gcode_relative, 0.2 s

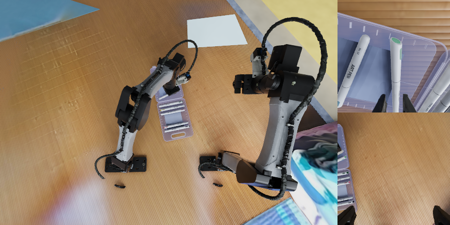R 279 -277 300, 47 -1 -88, 0 -100 1, 93. L 371 12 40, 3 -1 -100, -89 -45 -2, 22. Camera -14 19 878, 30 0 -95, -1 -100 0

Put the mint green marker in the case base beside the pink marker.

T2 G91 G1 X-2.5 Y0.6 Z-15.3 A1.1 B1.8 C-0.1 S21.8
